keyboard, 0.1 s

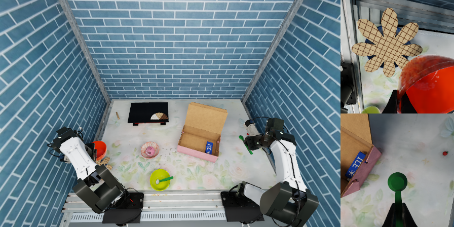R 428 709 389, -13 88 45, 96 1 27, 11. L -382 717 292, -1 99 12, -18 -12 98, 7. Camera 889, 1 77 64, 100 -1 0

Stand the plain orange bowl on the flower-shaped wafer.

R> x11 L> f2 s10 q3 x7
